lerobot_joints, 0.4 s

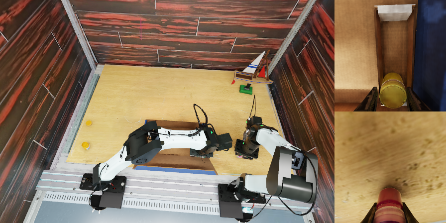R joints -8 76 33 -47 -1 9, 176 -329 23, 0 0 -100, -29 -96 0, 31. L joints -73 132 107 -61 -15 -72, 178 -121 38, 27 2 -96, -1 -100 -2, 40. Camera -159 16 883, 55 3 -84, 7 -100 1
{"right_j1.pos": -8.4, "right_j2.pos": 76.0, "right_j3.pos": 33.3, "right_j4.pos": -47.0, "right_j5.pos": -0.6, "right_j6.pos": 9.2, "right_grip.pos": 34, "left_j1.pos": -73.0, "left_j2.pos": 132.3, "left_j3.pos": 107.1, "left_j4.pos": -61.0, "left_j5.pos": -15.5, "left_j6.pos": -71.8, "left_grip.pos": 44}

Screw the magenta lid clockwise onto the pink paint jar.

{"right_j1.pos": -8.4, "right_j2.pos": 76.0, "right_j3.pos": 33.3, "right_j4.pos": -47.0, "right_j5.pos": -0.6, "right_j6.pos": 9.2, "right_grip.pos": 21, "left_j1.pos": -72.9, "left_j2.pos": 131.8, "left_j3.pos": 111.8, "left_j4.pos": -66.0, "left_j5.pos": -15.3, "left_j6.pos": -71.5, "left_grip.pos": 43}
